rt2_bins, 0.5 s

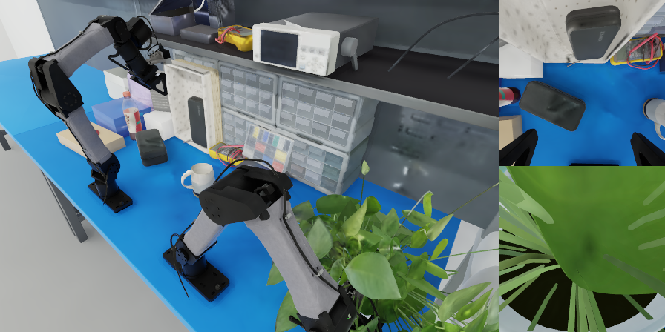R 159 -583 58, 89 1 -46, 2 -100 0, 92. L 281 267 310, 46 -2 -89, -4 -100 1, 92. Camera -250 -639 663, 62 54 -57, 66 -75 0

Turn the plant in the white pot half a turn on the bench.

0 153 132 127 132 136 174 0 128 128 128 128 128 128 0
